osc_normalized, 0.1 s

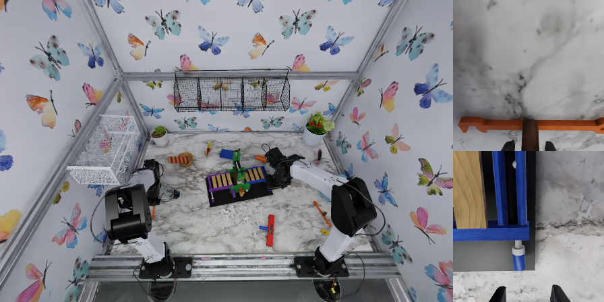R 324 -158 70, 18 3 -98, 19 -98 1, 34. L 264 411 33, -3 26 -96, -99 -13 0, 23. Camera -117 68 881, 63 0 -78, -1 -100 0

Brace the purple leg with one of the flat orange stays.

[0.000, 0.000, 0.000, 0.000, 0.000, 0.000, 0.27, 0.000, 0.000, 0.000, -0.003, -0.001, 0.006, 0.51]
